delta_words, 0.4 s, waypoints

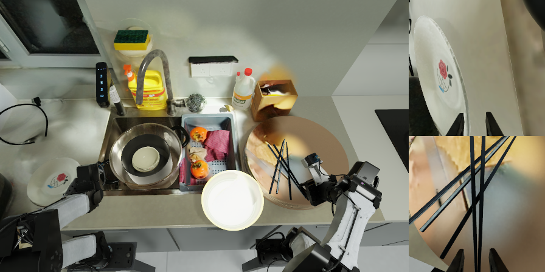R 352 742 286, -21 84 50, 92 0 39, 28. L -464 846 304, -66 67 33, 65 74 -17, 25. Camera 1059, 1 84 54, 100 -1 0

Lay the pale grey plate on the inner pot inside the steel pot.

R right 0 tipaway 0 open 1 L left 8 up 6 away 16 tipaway 4 cw 1 tipleft 1 close 25
